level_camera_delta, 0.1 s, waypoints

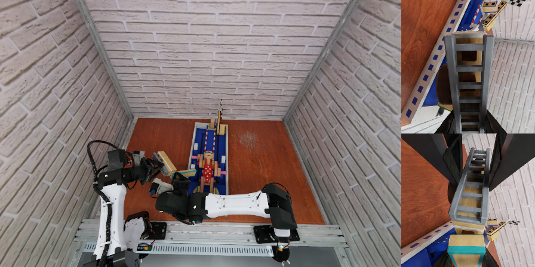R -103 671 300, -29 37 88, 31 -84 45, 31. L -173 655 335, 69 52 50, 40 -86 33, 31. Camera 890, 1 78 63, 100 -1 0

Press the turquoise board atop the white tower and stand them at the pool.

R504518501498499495469 L510496494489507485469
